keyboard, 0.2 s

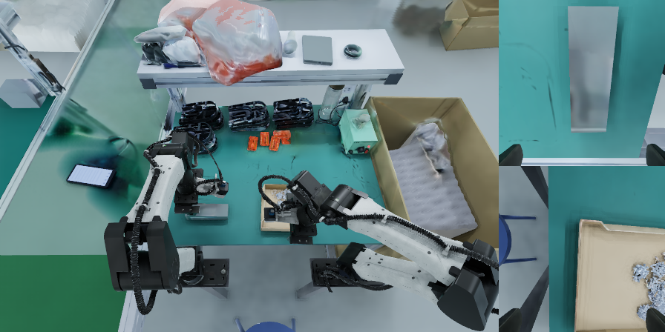R 106 737 245, -36 93 11, -1 -12 99, 94. L -183 729 318, 2 100 -1, 0 -1 -100, 92. Camera 844, -1 86 51, 100 2 0

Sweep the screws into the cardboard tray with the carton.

-
